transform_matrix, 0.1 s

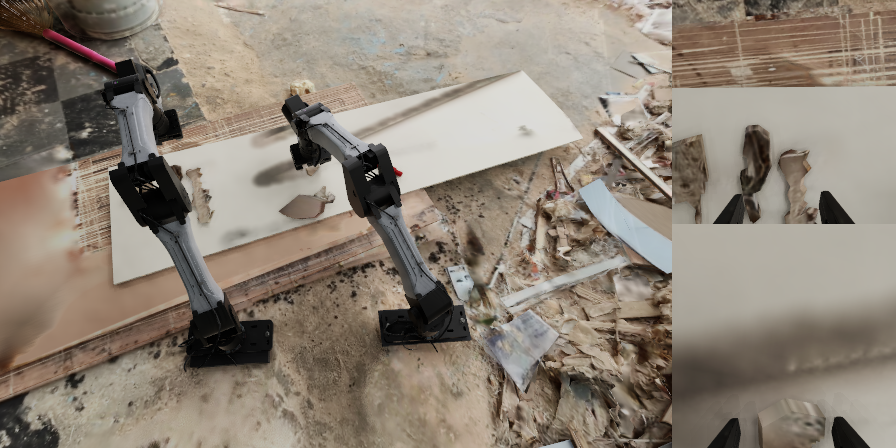R 488 26 21, 22 6 -97, 26 -97 0, 58. L 505 397 143, 32 11 -94, 26 -97 -2, 48. Camera -180 -20 891, 47 -2 -88, -6 -100 -1
right matrix: 0.940 0.260 0.220 0.488 0.253 -0.965 0.060 0.026 0.228 0.000 -0.974 0.021; gripper: 0.058
left matrix: 0.911 0.257 0.323 0.505 0.234 -0.966 0.109 0.397 0.341 -0.024 -0.940 0.143; gripper: 0.048

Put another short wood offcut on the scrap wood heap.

right matrix: 0.945 0.261 0.197 0.485 0.257 -0.965 0.045 0.022 0.202 0.009 -0.979 0.014
left matrix: 0.911 0.257 0.323 0.505 0.234 -0.966 0.109 0.397 0.340 -0.024 -0.940 0.143
